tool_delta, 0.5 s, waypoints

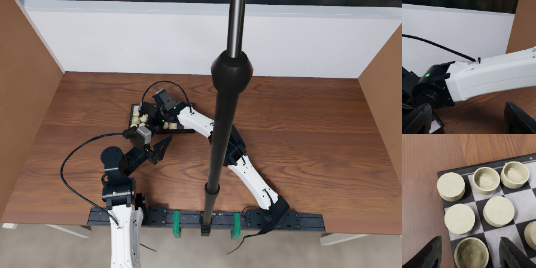R -233 914 605, -70 69 18, 24 -2 97, 42. L -123 677 402, 66 1 75, 75 -9 -65, 58. Camera 996, 0 86 51, 100 -1 0

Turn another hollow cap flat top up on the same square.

R484501512500497501501 L500500500500500500499
